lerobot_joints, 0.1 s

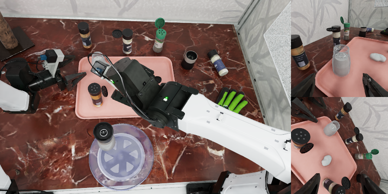R joints 53 89 71 -29 28 -24, 319 -18 202, 75 19 -64, 63 -49 60, 68. L joints -1 124 47 68 58 8, 441 157 75, 52 -85 -9, -85 -52 0, 78. Camera 7 -1 711, 43 -11 -89, -6 -99 10
{"right_j1.pos": 52.6, "right_j2.pos": 89.2, "right_j3.pos": 71.2, "right_j4.pos": -28.6, "right_j5.pos": 28.5, "right_j6.pos": -24.0, "right_grip.pos": 73, "left_j1.pos": -0.9, "left_j2.pos": 124.2, "left_j3.pos": 46.9, "left_j4.pos": 67.9, "left_j5.pos": 57.6, "left_j6.pos": 8.3, "left_grip.pos": 84}

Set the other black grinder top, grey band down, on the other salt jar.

{"right_j1.pos": 47.1, "right_j2.pos": 94.1, "right_j3.pos": 77.6, "right_j4.pos": -40.6, "right_j5.pos": 22.6, "right_j6.pos": -33.6, "right_grip.pos": 80, "left_j1.pos": -0.9, "left_j2.pos": 124.2, "left_j3.pos": 46.9, "left_j4.pos": 67.9, "left_j5.pos": 57.6, "left_j6.pos": 8.3, "left_grip.pos": 84}
